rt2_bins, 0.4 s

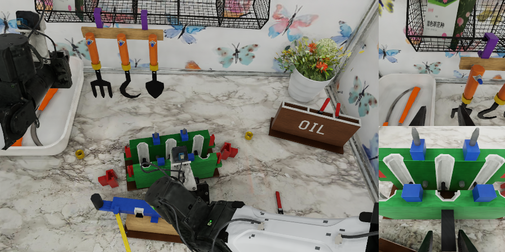R 289 -23 87, 77 14 -62, 18 -98 -1, 31. L 505 248 268, 96 -1 -28, 0 -100 1, 38. Camera 1 -4 698, 59 -7 -80, -3 -100 6

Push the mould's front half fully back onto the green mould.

0 129 126 128 128 128 128 255 128 130 128 128 129 129 153
